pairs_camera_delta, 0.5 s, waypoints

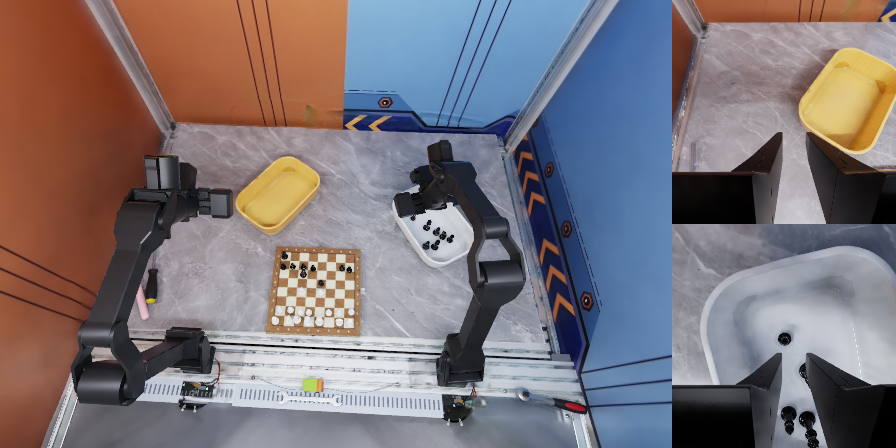R 242 -46 1002, -7 24 97, 97 -20 12, 18. L -313 -63 828, 2 -23 97, 100 5 -1, 17. Camera 940, 1 -47 -88

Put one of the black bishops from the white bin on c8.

R: position x=+67 y=+51 z=-6 rotation rx=+0.3 ry=-13.7 rz=-25.8 grip=+6 | L: position x=+0 y=+0 z=+0 rotation rx=+0.2 ry=-0.1 rz=+0.2
